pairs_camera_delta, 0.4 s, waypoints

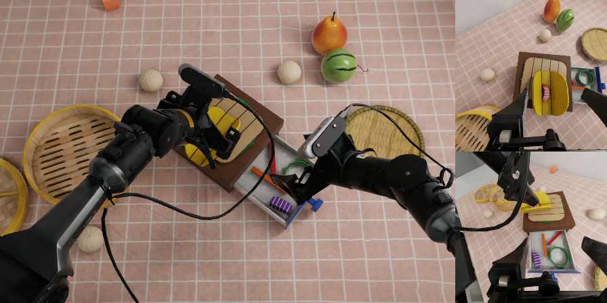R 119 14 835, -63 -13 77, 63 -66 41, 99. L -31 -52 857, 34 -10 93, 82 52 -24, 99. Camera 941, -2 -38 -93

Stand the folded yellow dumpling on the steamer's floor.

R: position x=+15 y=-7 z=-6 rotation rx=+7.7 ry=+0.7 rz=-0.4 grip=+1 | L: position x=-1 y=-2 z=+3 rotation rx=+0.4 ry=-0.2 rz=+0.0 grip=+1
